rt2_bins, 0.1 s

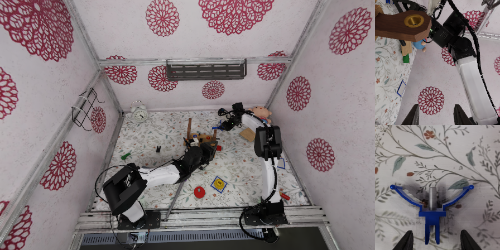R 557 -201 47, 40 34 -85, 67 -74 2, 47. L 288 -79 219, 66 -73 -17, 18 -6 98, 36. Camera -133 65 891, 64 -1 -77, -3 -100 -1

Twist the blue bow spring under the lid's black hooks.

0 129 129 126 128 128 128 130 128 128 128 128 128 128 160
